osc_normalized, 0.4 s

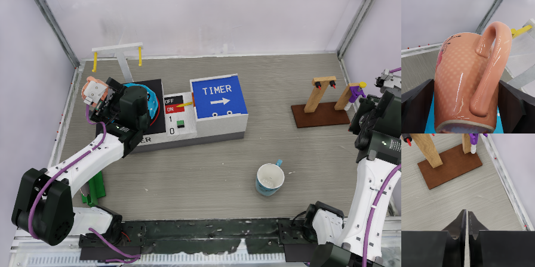R 242 -415 262, 79 -33 -52, -38 -93 1, 0. L 351 316 246, 60 79 -6, 74 -53 40, 75. Camera -193 7 938, 51 2 -86, -1 -100 -3

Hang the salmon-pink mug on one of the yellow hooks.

[0.000, 0.000, 0.000, 0.000, 0.000, 0.000, 1.00, 0.002, 0.001, 0.000, 0.002, -0.009, 0.002, 0.21]
